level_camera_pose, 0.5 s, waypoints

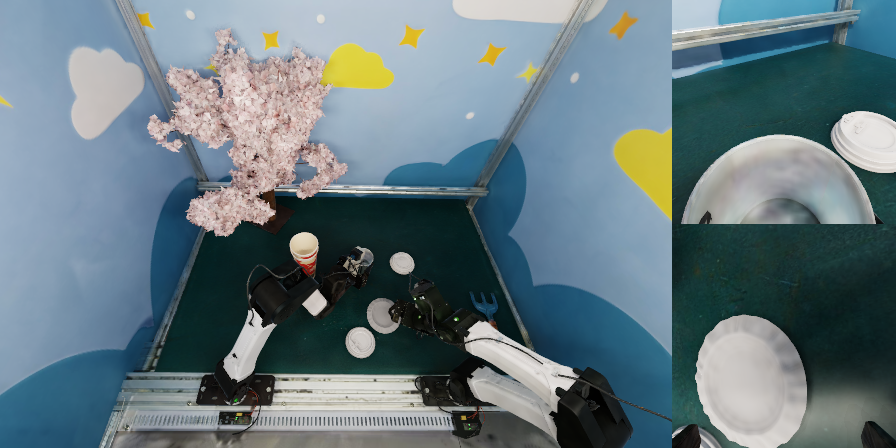R 238 840 318, -27 86 43, 91 38 -19, 91. L 117 828 509, 59 18 79, 80 0 -60, 68. Camera 895, 2 78 63, 100 -3 0
R560710330473586543591538481091 L529707377559518579580500440068

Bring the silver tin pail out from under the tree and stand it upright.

R560710328473587541590538479092 L529713379557521580582499442058
